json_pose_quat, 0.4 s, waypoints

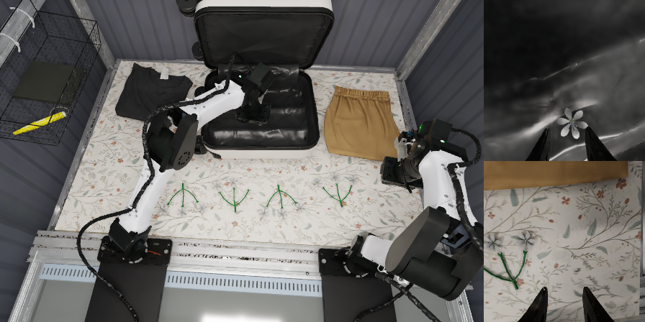R 221 -398 111, 22 -5 -97, -18 -98 1, 34. L 446 -20 54, 28 -21 -94, -25 -96 14, 34. Camera -144 1 862, 47 2 -88, 6 -100 0
{"right": {"position": [0.221, -0.398, 0.111], "rotation": [0.015, 0.989, -0.092, 0.113], "gripper": 0.034}, "left": {"position": [0.446, -0.020, 0.054], "rotation": [0.090, 0.978, -0.113, 0.152], "gripper": 0.034}}

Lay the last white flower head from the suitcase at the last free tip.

{"right": {"position": [0.224, -0.397, 0.116], "rotation": [0.012, 0.989, -0.087, 0.122]}, "left": {"position": [0.452, -0.025, 0.062], "rotation": [0.110, 0.974, -0.118, 0.161]}}
